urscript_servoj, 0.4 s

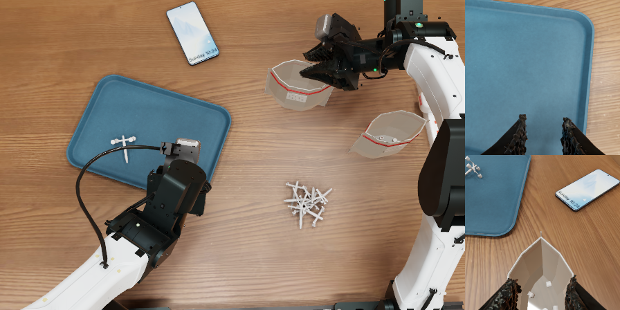R joints -1 122 97 -45 -54 -65, 463 -119 150, 21 81 -55, 96 -27 -2, 28. L joints -35 69 26 -6 -18 -16, 277 123 86, 69 -11 -72, -19 -98 -3, 24. Camera 30 40 900, 32 -1 -95, -3 -100 0
servoj([-0.0201, 2.1269, 1.6850, -0.7888, -0.9496, -1.1370]) # right
rq_move(171) # right
servoj([-0.6057, 1.2026, 0.4512, -0.0973, -0.3091, -0.2832]) # left
rq_move(183) # left

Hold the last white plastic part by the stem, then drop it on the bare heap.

rq_move(172) # right
servoj([-0.3921, 1.2261, 0.3163, 0.1357, -0.2578, -0.2032]) # left
rq_move(185) # left
